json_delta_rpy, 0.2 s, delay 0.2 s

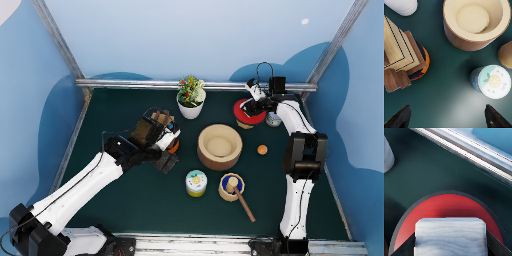R 591 -249 114, 56 37 -74, 57 -82 2, 74. L 283 101 200, 42 -35 -84, -65 -76 0, 86. Camera -80 7 901, 56 1 -83, 3 -100 1

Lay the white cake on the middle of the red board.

{"right": {"position": {"x": 0.0, "y": -0.8, "z": 1.7}, "grip": 0.34}, "left": {"grip": 0.92}}
